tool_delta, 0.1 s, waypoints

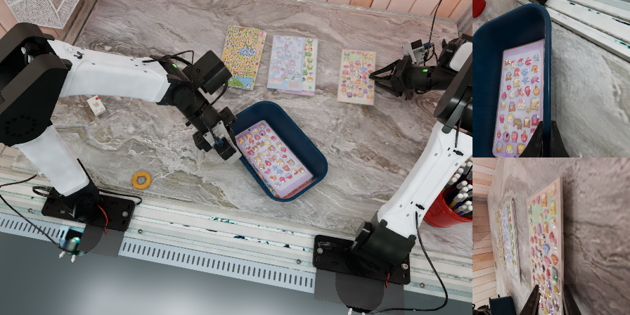R 377 700 562, -67 58 46, 59 79 -15, 22. L 2 663 324, 60 71 -38, -77 37 -53, 8. Camera 725, 0 91 42, 100 0 0

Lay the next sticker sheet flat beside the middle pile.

R510471461487501493512 L490496499503494499492
